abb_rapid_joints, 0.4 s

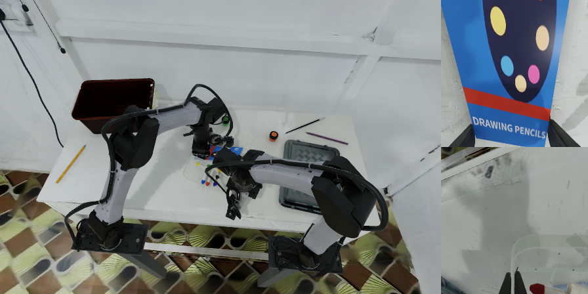R joints 54 93 54 -48 13 -106, 194 -105 45, 22 -6 -97, 33 94 1, 2. L joints -36 130 100 -60 1 54, 356 57 17, 1 -2 -100, -100 -1 -1, 63. Camera -168 -43 850, 55 3 -84, 8 -100 1
T_ROB_R: MoveAbsJ [54.1,92.7,54.5,-47.6,12.9,-106.4], vmax, fine, tool0;
T_ROB_R: g_MoveTo 1.9;
T_ROB_L: MoveAbsJ [-35.6,129.6,100.4,-60.1,0.9,54.3], vmax, fine, tool0;
T_ROB_L: g_MoveTo 63.0;

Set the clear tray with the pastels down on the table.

T_ROB_R: MoveAbsJ [52.6,96.4,54.3,-47.6,2.7,-111.5], vmax, fine, tool0;
T_ROB_R: g_MoveTo 0.0;
T_ROB_L: MoveAbsJ [-35.7,129.5,100.1,-60.2,0.9,54.2], vmax, fine, tool0;
T_ROB_L: g_MoveTo 56.6;
